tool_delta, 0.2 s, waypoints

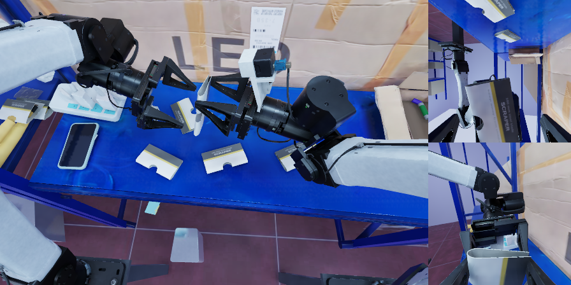R -22 317 271, -94 -12 33, 32 10 94, 62. L -74 368 287, 90 38 -21, 24 -2 97, 95. Camera 559, -3 88 47, 100 3 0

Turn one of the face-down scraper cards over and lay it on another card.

R520493503505507492483 L487492499501496497500
